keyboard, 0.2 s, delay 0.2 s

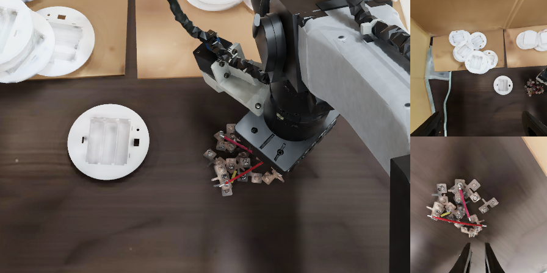R 87 664 259, -2 100 1, 67 0 74, 18. L -199 388 280, -2 87 50, 100 3 0, 93. Camera 712, 1 93 38, 100 -1 0

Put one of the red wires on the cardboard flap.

R> x1
